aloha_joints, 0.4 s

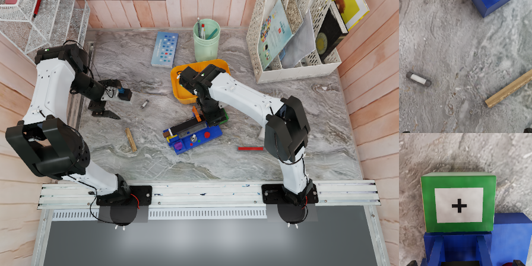R joints 47 124 106 -77 5 113, 284 -24 69, -1 -11 -99, -91 -40 5, 70. L joints 12 101 88 -87 23 114, 291 298 148, -8 -41 -91, -98 18 1, 81. Camera -18 20 808, 30 1 -95, -1 -100 -1
[0.212, 1.761, 1.534, -1.515, 0.400, 1.990, 0.89, 0.813, 2.157, 1.848, -1.341, 0.090, 1.975, 0.77]

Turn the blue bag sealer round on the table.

[0.212, 1.761, 1.534, -1.515, 0.400, 1.990, 0.87, 0.808, 2.110, 1.785, -1.268, 0.092, 1.969, 0.60]
